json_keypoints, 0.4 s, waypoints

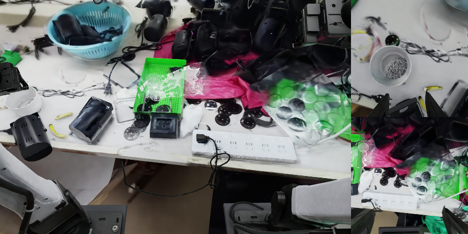R 275 -281 301, 46 -2 -89, -2 -100 1, 92. L 329 437 122, 49 2 -87, 21 -97 10, 46. Camera -91 9 565, 59 -1 -81, -1 -100 0
{"right": {"points": [219.8, -278.5, 407.9, 276.3, -224.8, 300.9, 273.8, -336.5, 301.9]}, "left": {"points": [270.8, 434.6, 226.8, 336.2, 404.5, 125.2, 322.0, 469.0, 118.6]}}

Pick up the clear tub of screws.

{"right": {"points": [219.7, -278.5, 408.1, 276.2, -224.7, 301.1, 273.9, -336.5, 302.1]}, "left": {"points": [289.8, 476.0, 234.9, 350.2, 460.1, 128.3, 327.6, 514.0, 123.6]}}
